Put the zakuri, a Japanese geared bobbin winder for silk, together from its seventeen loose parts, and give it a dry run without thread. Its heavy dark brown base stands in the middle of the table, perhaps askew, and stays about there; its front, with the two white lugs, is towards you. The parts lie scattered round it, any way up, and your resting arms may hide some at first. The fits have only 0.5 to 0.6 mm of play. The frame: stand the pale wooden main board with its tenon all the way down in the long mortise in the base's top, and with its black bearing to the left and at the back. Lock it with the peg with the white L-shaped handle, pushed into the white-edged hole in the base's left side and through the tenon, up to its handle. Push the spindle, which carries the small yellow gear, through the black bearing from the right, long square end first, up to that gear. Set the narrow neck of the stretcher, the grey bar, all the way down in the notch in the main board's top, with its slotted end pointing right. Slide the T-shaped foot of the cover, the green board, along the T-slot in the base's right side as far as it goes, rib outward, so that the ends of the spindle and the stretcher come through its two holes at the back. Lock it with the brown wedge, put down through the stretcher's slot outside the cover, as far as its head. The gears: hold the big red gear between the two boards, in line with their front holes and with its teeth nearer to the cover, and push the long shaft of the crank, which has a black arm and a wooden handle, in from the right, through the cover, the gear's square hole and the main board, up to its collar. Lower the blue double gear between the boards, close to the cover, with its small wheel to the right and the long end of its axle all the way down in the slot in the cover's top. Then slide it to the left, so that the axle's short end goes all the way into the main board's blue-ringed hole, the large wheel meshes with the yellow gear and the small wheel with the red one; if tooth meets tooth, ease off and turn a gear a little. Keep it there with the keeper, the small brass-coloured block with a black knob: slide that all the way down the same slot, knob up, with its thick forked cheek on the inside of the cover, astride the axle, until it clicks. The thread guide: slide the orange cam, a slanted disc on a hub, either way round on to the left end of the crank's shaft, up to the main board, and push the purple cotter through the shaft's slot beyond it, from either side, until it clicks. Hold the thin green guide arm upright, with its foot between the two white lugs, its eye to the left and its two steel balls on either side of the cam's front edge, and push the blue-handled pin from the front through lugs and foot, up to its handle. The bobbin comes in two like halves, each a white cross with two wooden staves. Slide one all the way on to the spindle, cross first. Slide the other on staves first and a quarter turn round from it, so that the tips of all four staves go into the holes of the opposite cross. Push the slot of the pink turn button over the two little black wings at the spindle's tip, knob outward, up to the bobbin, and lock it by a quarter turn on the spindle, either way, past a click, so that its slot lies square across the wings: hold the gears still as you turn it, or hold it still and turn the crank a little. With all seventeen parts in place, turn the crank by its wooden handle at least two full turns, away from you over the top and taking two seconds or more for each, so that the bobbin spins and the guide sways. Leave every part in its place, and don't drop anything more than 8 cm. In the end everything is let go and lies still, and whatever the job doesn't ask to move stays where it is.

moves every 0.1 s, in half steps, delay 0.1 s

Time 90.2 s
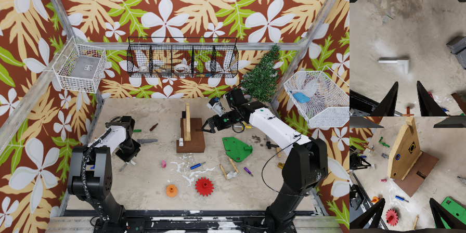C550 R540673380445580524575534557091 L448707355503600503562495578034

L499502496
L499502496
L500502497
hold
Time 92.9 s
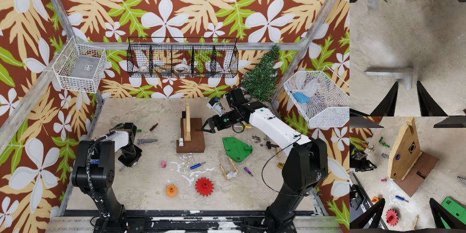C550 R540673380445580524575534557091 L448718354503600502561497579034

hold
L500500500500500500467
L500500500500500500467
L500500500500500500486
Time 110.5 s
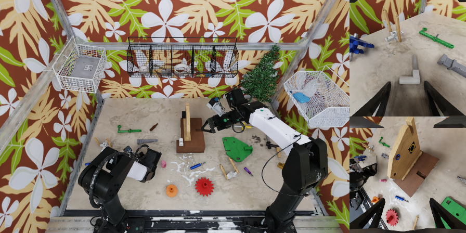C550 R540673380445580524575534557091 L442716361443554562573500568062

L500512516
L506506511502504496500
L506508508
L504508505
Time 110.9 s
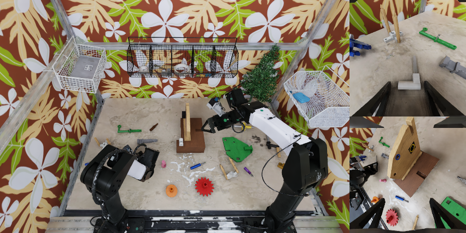C550 R540673380445580524575534557091 L441716362443553562574500568062

L504510502
L504508502
L501506502
hold
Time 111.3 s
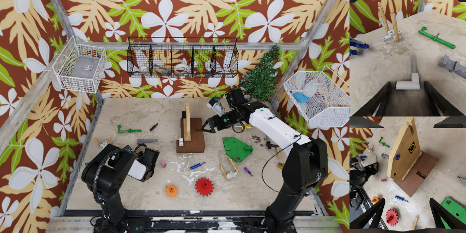C550 R540673380445580524575534557091 L441717363444554563574499567062

hold
hold
L499500498499500498460
L499500498499500498460
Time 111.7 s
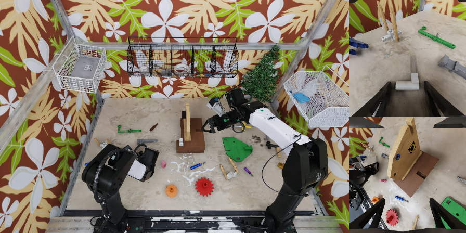C550 R540673380445580524575534557091 L441717363444554563574499567054

L502500499499500498460
L502500499500500500460
L502500499500500500460
L502500499500500500460
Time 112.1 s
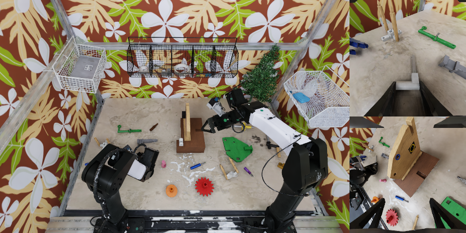C550 R540673380445580524575534557091 L441717363444554563574498567042

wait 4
R507504505517492486500 L497484493494500502490
R513506507534484475500 L493468485488500504490
R512514508555472456500 L507446497472514507490
R506514508572462442500 L524430514459526507490
R485512507585454434500 L554424554441550506490
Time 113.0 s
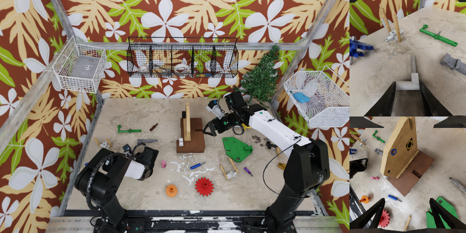C550 R542677379453583530573518565091 L442713362445559560576505565042

R476512512592454429500 L570434574423570506490
R466510512595458426500 L580458577411590505490
R457502514599462425500 L585482568406602501490
R454488501603468427500 L586512549408616497490
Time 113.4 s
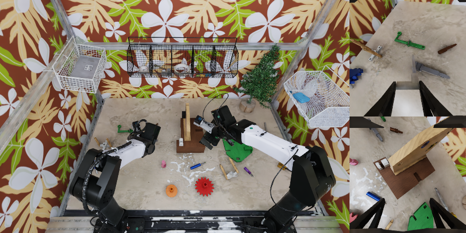C550 R536684375470581550550469581091 L453700377464575555592518535042

R450474489607472432500 L589520541414622489490
R456464468599478441500 L593516536430630480490
R462458453592484449500 L596508536441632468490
R476460455572492465500 L596502533459634456490
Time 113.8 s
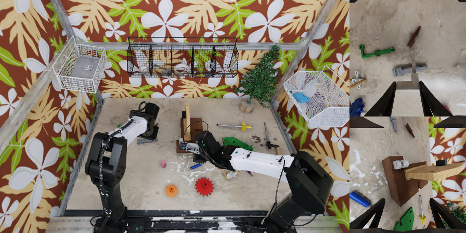C550 R526690366479563575512426566091 L466701387493594532596515475042

R487466459555496476500 L593498533472634446490
R500462487538504490500 L588494527490632433490
R507464502526506497500 L584486528504628425490
R509466511517508502500 L571480525525620413490
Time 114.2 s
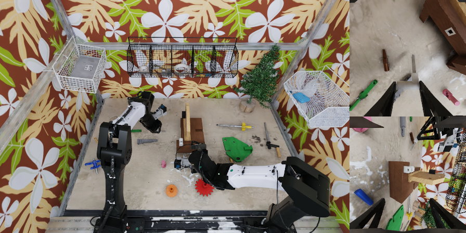C550 R523690358481547586496412547091 L477702396530595511565489425042

R508474507513506503500 L564472525542610405490
R507480505510504502500 L547478526555590402490
R505482503507504502500 L538482534567572402490
R504486502507504502500 L542500517551546423490
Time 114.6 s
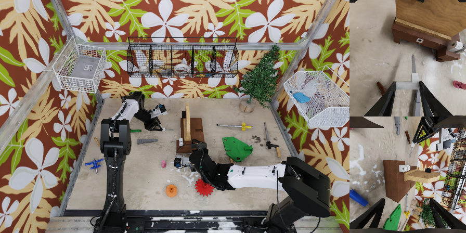C550 R523688359482544588497410544091 L482704401567574499516484403042

R503490500 L551512505535528444490
L552504497521516465490
L550496501514512476490
L538490506512508483490
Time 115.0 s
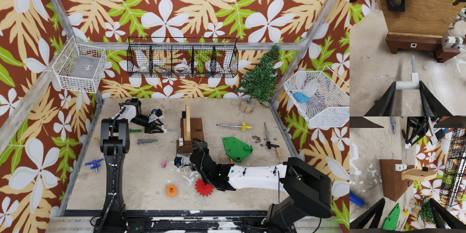C550 R524686360483541590498409541091 L486707401582557498501495400042

L525488506509506485490
L515490506506504488490
L511492504503502487490
L511492501503502487490
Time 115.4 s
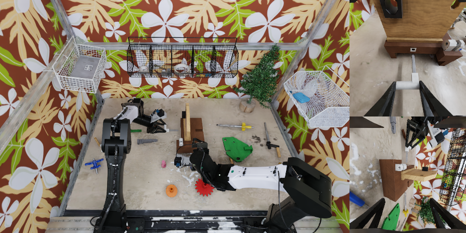C550 R524686360483541590498409541091 L488706402583555498499498400042

L511492501503502487490
L508496501501502492490
L506498501501502494490
hold
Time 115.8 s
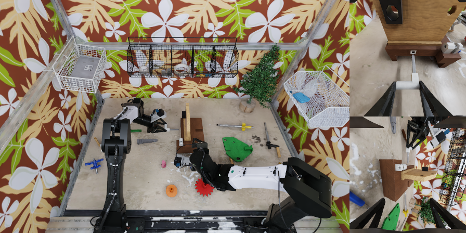C550 R524686360483541590498409541091 L489705402585552498499499400042

hold
hold
L501496502
L501496502
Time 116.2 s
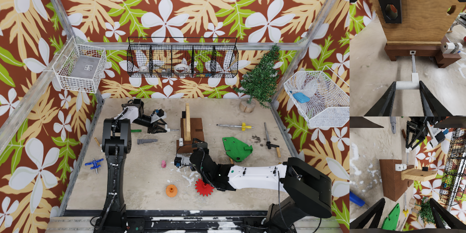C550 R524686360483541590498409541091 L490706402586551498498499400042

L500496503
L500496503
hold
hold
L500502497
L500502497
L500502497
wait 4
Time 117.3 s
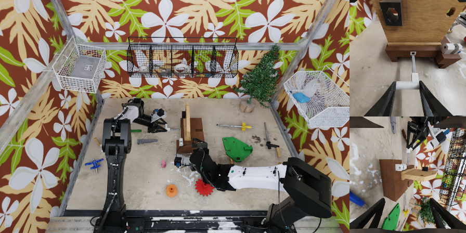C550 R524686360483541590498409541091 L490705402586551498498500400042

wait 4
L502506499
L504510499499500498490
L507510499
L510510497
L509510498
L506508498
L503506500
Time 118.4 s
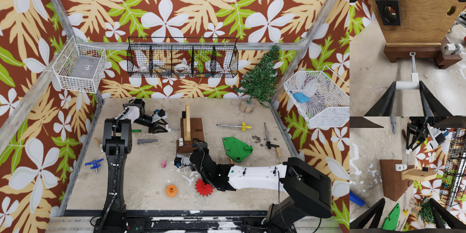C550 R524686360483541590498409541091 L491706401586551497497500400042

L501504502
L500504500
L500504500
L500504500
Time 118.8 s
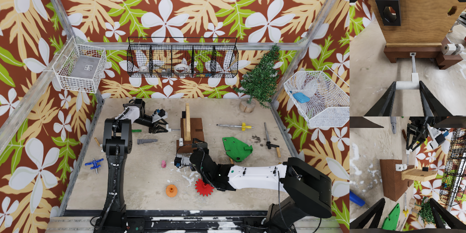C550 R524686360483541590498409541091 L491706402586551498497500400042

hold
hold
hold
hold
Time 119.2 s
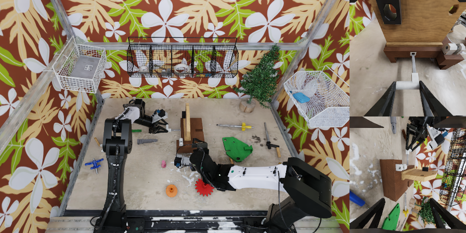C550 R524686360483541590498409541091 L491706402586551498498500400042

hold
L503500497
L506500498
L509498498
L511496501
L514494502
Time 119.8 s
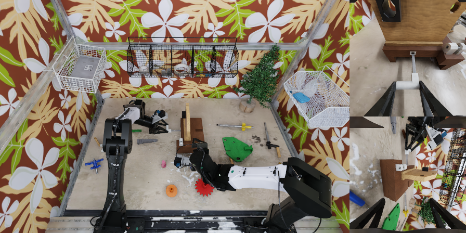C550 R524686360483541590498409541091 L492707401586551498498499400042

L514494502
L500500500500500500490
hold
hold
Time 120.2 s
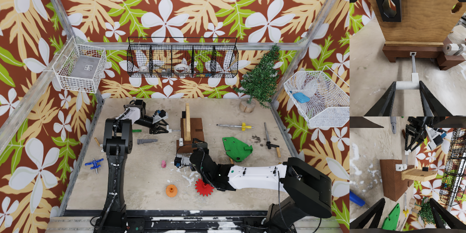C550 R524686360483541590498409541091 L492707401586551498499498400042

hold
L493500498
L483500495500502500490
L482496499
L483492504501502502490
L485490507
L486488508
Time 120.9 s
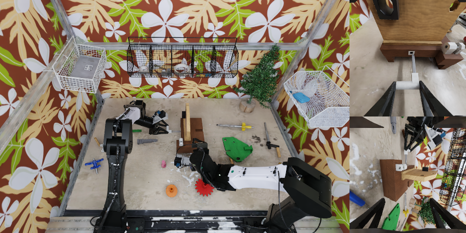C550 R524686360483541590498409541091 L492708401586551496497497400042

L498490504
L508490504
L508490504
L504490505
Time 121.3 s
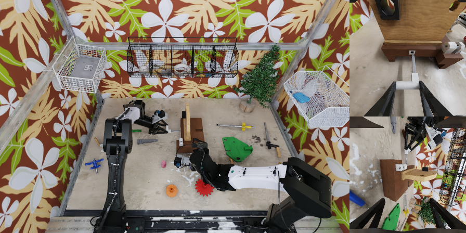C550 R524686360483541590498409541091 L491707401586551497497498400042

L500490503
L501490502
L501490502
L501490502
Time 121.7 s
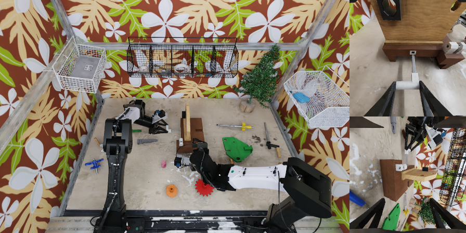C550 R524686360483541590498409541091 L491707401586551497498498400042

L500490500
L500492500
L498492501
L500490503
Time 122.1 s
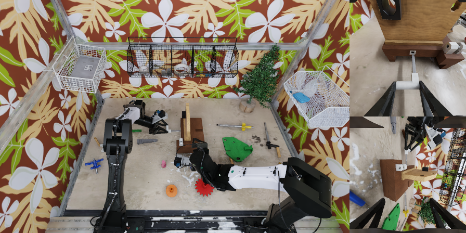C550 R524686360483541590498409541091 L491708401586551497498497400042

L500490503
L500490503
L500490503
L500490503
L500492503
L500496503
hold
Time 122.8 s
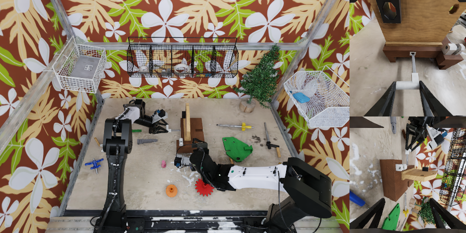C550 R524686360483541590498409541091 L491706401586551497498498400042

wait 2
L501500502
L504500502
L508500501
L510500502
L510500502
L508500501
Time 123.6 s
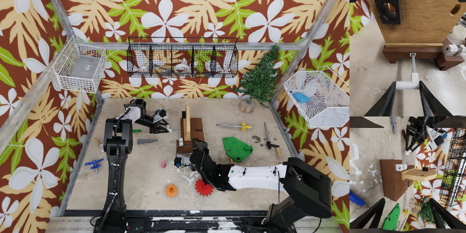C550 R524686360483541590498409541091 L493706401586551497498498400042

L506500501
hold
hold
hold
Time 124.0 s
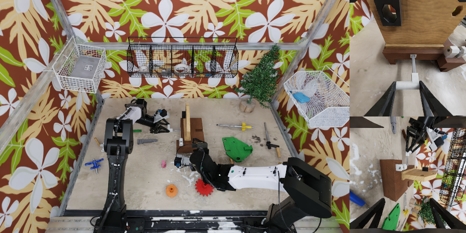C550 R524686360483541590498409541091 L493706402586551497498498400042

hold
L504500499500502500490
L510498500
L516498500502502499490
L521496501
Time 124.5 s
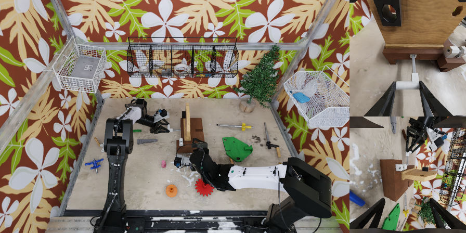C550 R524686360483541590498409541091 L493706402586551497498498400042

L520496502
L520498502
L514498502
L513498500
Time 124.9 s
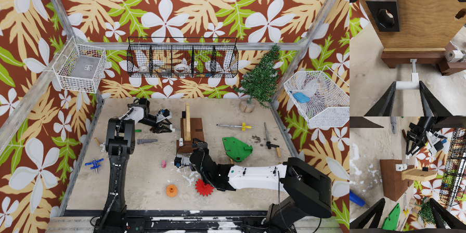C550 R524686360483541590498409541091 L497706402586551497497499400042

L514498502
L516498500
L513498500
L514498502
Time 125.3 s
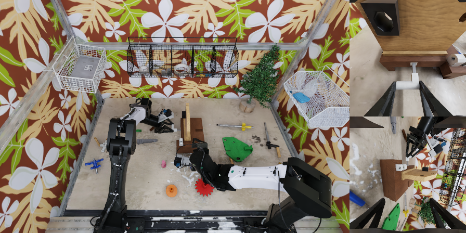C550 R524686360483541590498409541091 L499706402586551497497499400042

L514498502
L513498500
L516498500
L516498500
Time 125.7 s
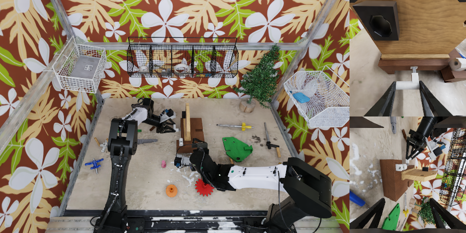C550 R524686360483541590498409541091 L502706402586551497497499400042

L514498502
L514498499
L516498497499502498490
L513498497
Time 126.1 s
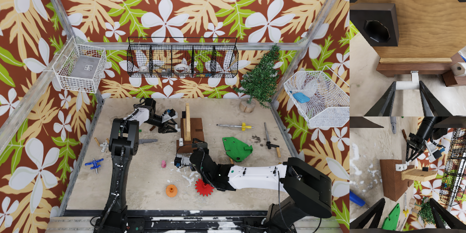C550 R524686360483541590498409541091 L504706402586551497497499400042

L513496497
L515494496502502496490
L515494496
L513496494
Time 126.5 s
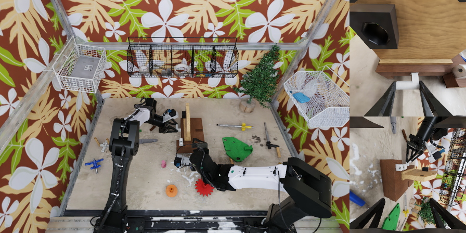C550 R524686360483541590498409541091 L505706402586551497497499400042

L507498497500502497490
L503502497500502500490
L500502500
hold
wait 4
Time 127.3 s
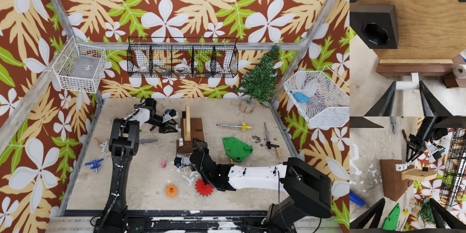C550 R524686360483541590498409541091 L505706402586552497497499400042

hold
hold
hold
hold
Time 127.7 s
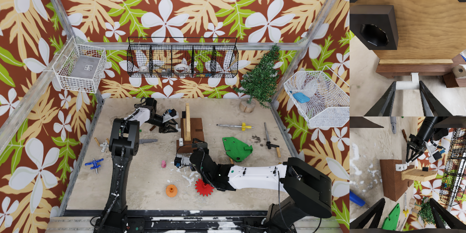C550 R524686360483541590498409541091 L505706402585552497497500400042

L503502500499500498522
L503502500499500498522
L502502499499500498520
L500508497
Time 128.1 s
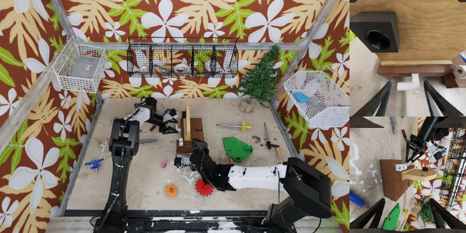C550 R524686360483541590498409541091 L505705402586552497497500400062

L499512496
L499514496
L497514497
L499514496
L499512496
L499512496
L497512497
L497512497
L497508497
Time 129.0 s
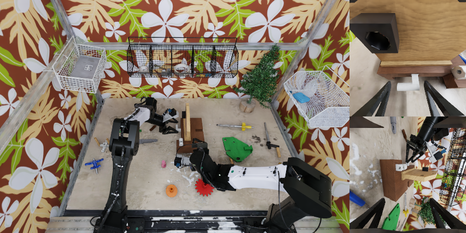C550 R524686360483541590498409541091 L505705402586551497496500400063

L499504498
hold
hold
hold
R507500515491510518460 L486492498
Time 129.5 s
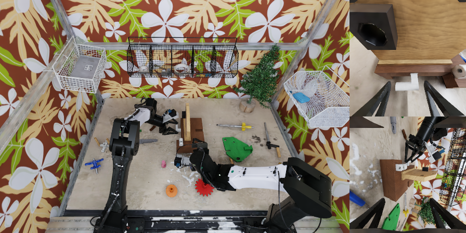C550 R524686360483541590498409541091 L505706401586551496496499400063

R514498530482520535460 L475486494498500501500
R533490563472538564461 L466478499
R547476590468552585482 L463470502503500500500
R562472602468564600490 L468468508506498498500
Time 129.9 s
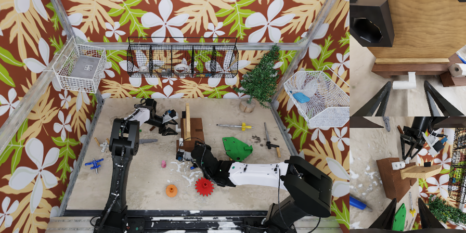C550 R527686365486546588518414548040 L504706400585552495496496400063

R567478600467568609500 L476470509507500497500
R576490591468570610500 L489470506507500497500
R580498587468570613500 L495470504507502497500
R586510578469572612500 L495470504507502497500
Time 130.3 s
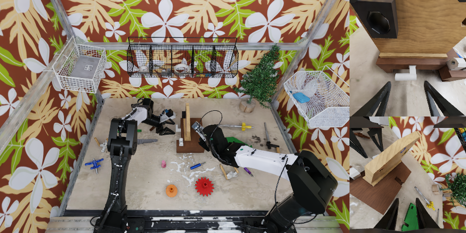C550 R540682381494552585573444540034 L501706401585552496497496400063

R587520573469572612500 L495470504507502497500
R590530567471574611500 L497470505506502498500
R591538563471576611500 L495470507506500498500
R596544556474576611500 L498474507506500498500
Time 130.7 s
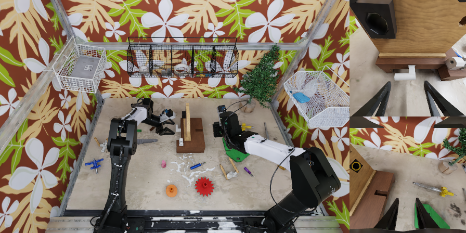C550 R558683393497560580600495507034 L501706401585552495496497400063

R600544551478578610500 L498482501
R604548542480580609500 L500486500
R605548538483580609500 L502490499
R608552532484582608500 L502494499
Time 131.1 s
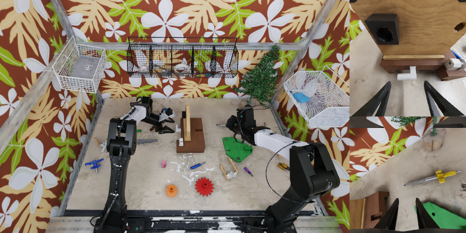C550 R577689400498567574583543464034 L500703401586552496496499400063

R611552526486582607500
R605554516489578598500
R600558509492572589500
R577552503494556566500
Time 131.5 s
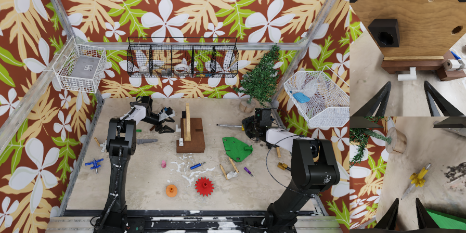C550 R597696403496571571531568434034 L500702401586551497496500400063

R556554493493540549500
R526542494494522531500
R509530498495510517500
R500522503496504508500
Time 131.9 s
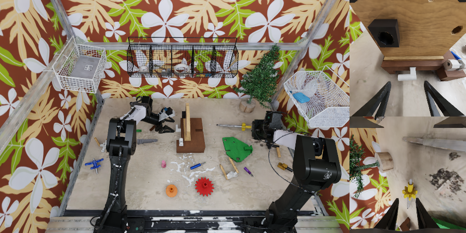C550 R607701402496571570499570429034 L500702401586551497496500400063

R501520502
R501520502
R501520502
R503518500
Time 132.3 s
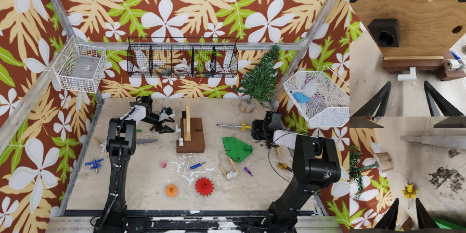C550 R607702402495571570496570428034 L500702401586551497496500400063

R503508503
R503500503
hold
R503496503
